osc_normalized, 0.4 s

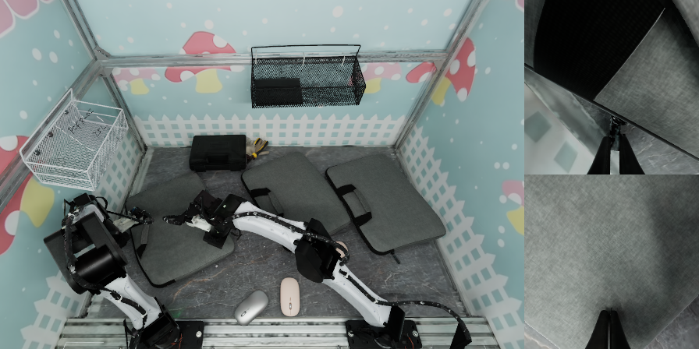R 279 197 44, 11 32 -94, 94 -33 0, 0. L 273 520 18, 14 6 -99, -57 -81 -13, 8. Camera -124 36 886, 63 0 -78, 0 -100 0

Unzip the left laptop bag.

[0.000, 0.000, 0.000, 0.000, 0.000, 0.000, 1.00, 0.004, 0.000, 0.000, 0.001, -0.007, 0.000, 1.00]
